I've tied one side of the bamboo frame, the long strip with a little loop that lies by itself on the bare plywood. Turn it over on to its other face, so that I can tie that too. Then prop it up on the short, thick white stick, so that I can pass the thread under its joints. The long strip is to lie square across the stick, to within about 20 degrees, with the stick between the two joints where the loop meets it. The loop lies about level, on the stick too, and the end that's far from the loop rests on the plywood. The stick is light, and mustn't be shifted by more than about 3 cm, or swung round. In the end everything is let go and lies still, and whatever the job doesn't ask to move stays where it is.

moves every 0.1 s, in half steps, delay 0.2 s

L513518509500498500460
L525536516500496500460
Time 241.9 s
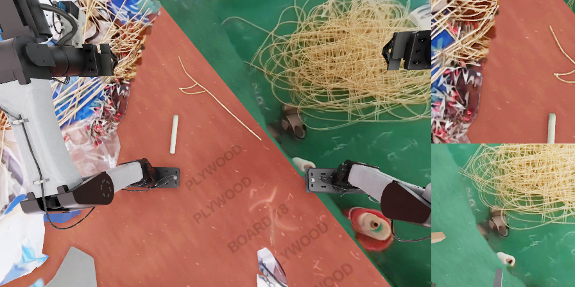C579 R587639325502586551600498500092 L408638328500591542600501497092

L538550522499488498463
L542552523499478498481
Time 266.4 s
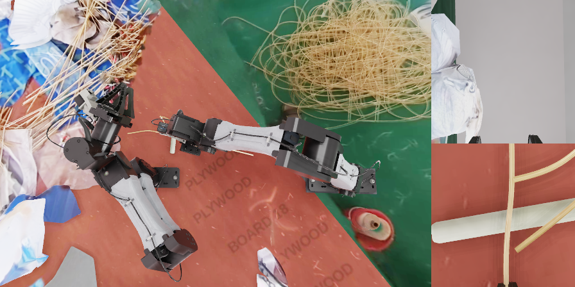C579 R445712287449585511524502597003 L423649313546493589495400494032

R501510498
R501506498
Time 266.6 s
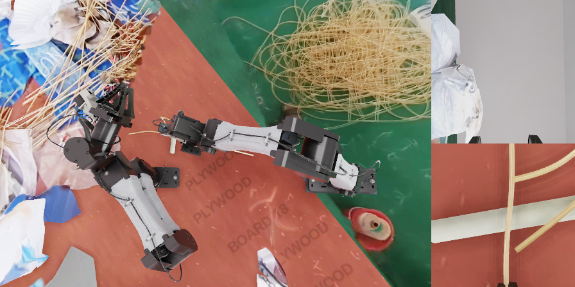C579 R445714287449585511524502597003 L423649313546493589495400494032

hold
hold
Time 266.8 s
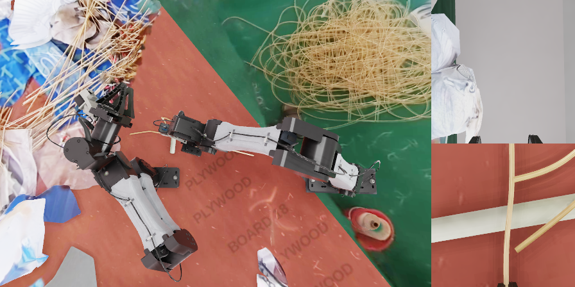C579 R445714287449585511524502597003 L423649313546493589495400494032

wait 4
R499502498498500499529
R499502498499500498529
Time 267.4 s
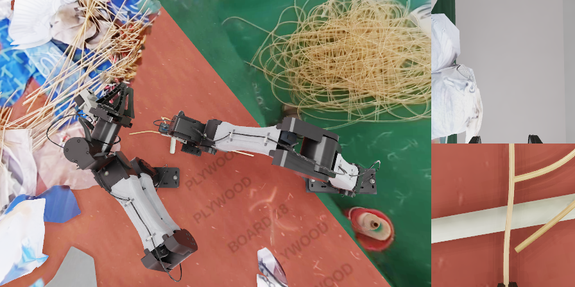C579 R445714287449585511524502597003 L423649313546493589495400494032

R499500498499500498518
hold
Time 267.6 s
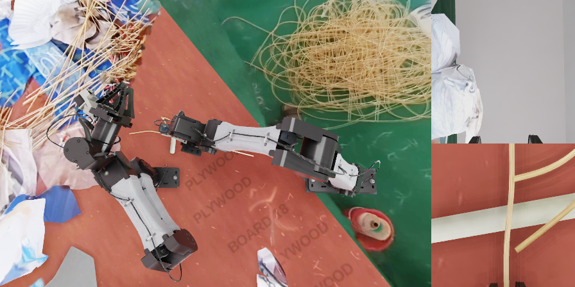C579 R445714286449585511524502597031 L423649313546493589495400494032

hold
hold
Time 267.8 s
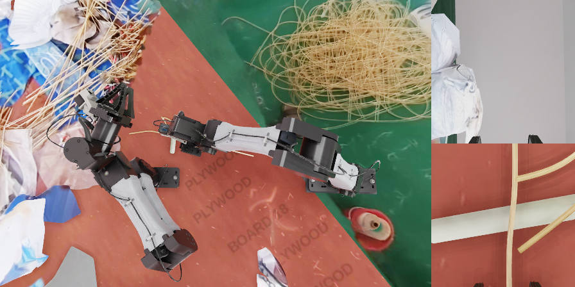C579 R445714286449585511524502597031 L423649313546493589495400494032

R504480501
R508460500
R522424498
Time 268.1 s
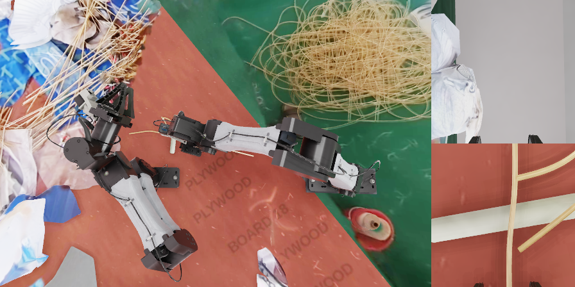C579 R445714286450586510524502597031 L423649313546493589495400494032

R535386498502500506500
R537352498504500513500
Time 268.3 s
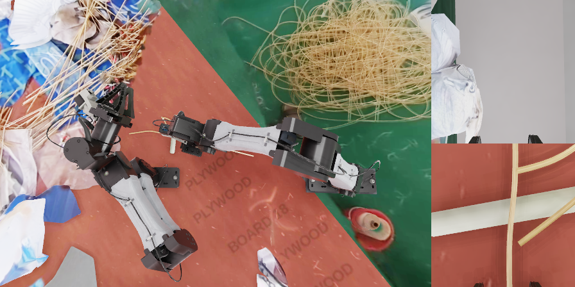C579 R448715285454589509524503597031 L423649313546493589495400494032

R538336501505500517500
R526378503504500515500
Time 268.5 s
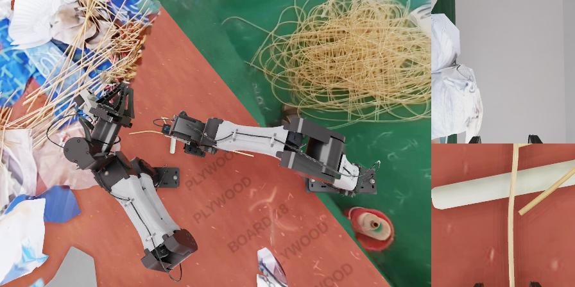C579 R452707284455589509524503597031 L423649313546493589495400494032

R509426504504500513500
R502462506503500510500
